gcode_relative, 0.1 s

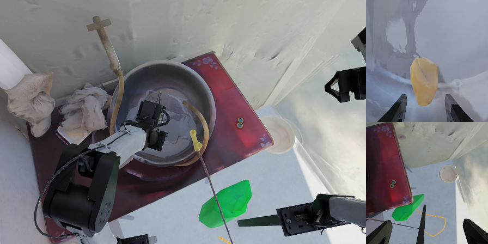R 279 -350 305, 48 1 -87, 1 -100 0, 92. L 352 152 -20, 30 -8 -95, -49 -87 -8, 52. Camera 36 98 771, 42 -7 -91, -17 -98 0

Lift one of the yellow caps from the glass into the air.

T1 G91 G1 X1.6 Y7.6 Z-8.7 A-0.2 B0.6 C0.2 S80.4
T2 G91 G1 X0.0 Y0.2 Z3.7 A0.0 B0.0 C0.0 S52.2
